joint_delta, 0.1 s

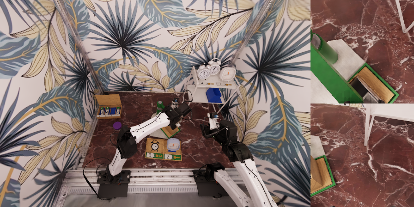R joints 10 37 46 -42 0 0, 245 -267 239, 81 13 -57, 16 -99 0, 51. L joints -58 118 116 -58 -30 -41, 344 -75 207, 64 -10 -77, -16 -99 0, 26. Camera -94 68 887, 62 -3 -79, -1 -100 3

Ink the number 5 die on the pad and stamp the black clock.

R500500500500500500499 L506475476497531529486
